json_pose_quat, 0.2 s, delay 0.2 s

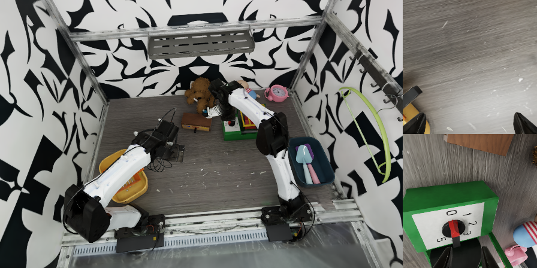R 458 -115 127, 28 -16 -95, 96 0 28, 28. L 250 163 171, 40 -9 -91, -22 -98 0, 85. Camera -181 50 940, 56 -3 -83, -8 -100 -2
{"right": {"position": [0.458, -0.115, 0.127], "rotation": [0.159, 0.706, 0.689, 0.043], "gripper": 0.028}, "left": {"position": [0.250, 0.163, 0.171], "rotation": [0.024, 0.971, -0.109, 0.210], "gripper": 0.085}}

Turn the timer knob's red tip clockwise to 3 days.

{"right": {"position": [0.451, -0.127, 0.120], "rotation": [0.157, 0.694, 0.703, 0.001], "gripper": 0.027}, "left": {"gripper": 0.086}}
